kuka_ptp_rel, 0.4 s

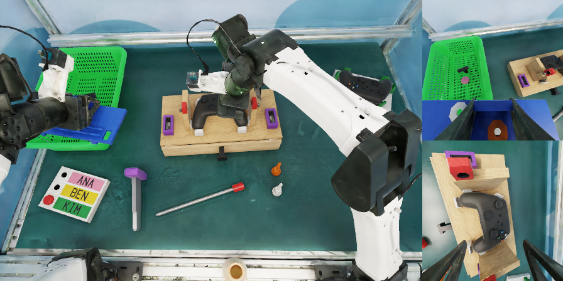R joints 35 125 120 -61 -3 -50, 418 1 158, 31 27 -91, 95 -11 29, 90. L joints 9 69 65 -40 15 14, 343 317 246, 73 -14 -67, -19 -98 0, 52. Camera 2 6 708, 47 5 -88, 2 -100 -5

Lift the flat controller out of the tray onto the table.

R: PTP_REL {A1 -0.13, A2 4.04, A3 5.49, A4 -1.76, A5 -0.22, A6 -2.20}
R: GRIP(90.6)
L: GRIP(45.8)
